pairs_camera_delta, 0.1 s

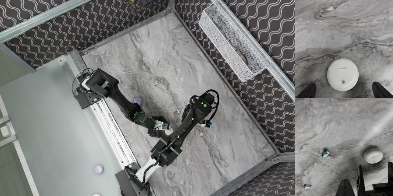R 200 106 1139, -16 24 96, -41 87 -28, 0. L 99 180 1209, 78 37 50, -26 92 -28, 76. Camera 1238, 0 -30 -95

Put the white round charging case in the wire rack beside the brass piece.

L: position x=+13 y=+2 z=-1 rotation rx=-1.0 ry=+1.0 rz=-2.9 grip=-1
